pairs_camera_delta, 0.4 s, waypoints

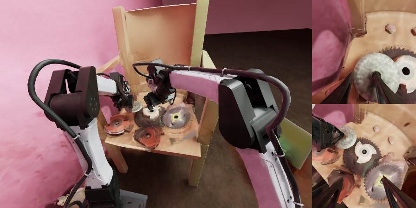R 4 -4 657, -19 36 91, 86 -38 33, 86. L -163 8 779, 10 28 95, 99 -3 -10, 46. Camera 462, -11 -77 -63

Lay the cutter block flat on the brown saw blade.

R: position x=+58 y=+37 z=-78 rotation rx=-0.3 ry=+1.0 rz=-0.3 grip=+1 | L: position x=+88 y=-3 z=-11 rotation rx=+0.7 ry=+2.2 rz=+1.1 grip=-10
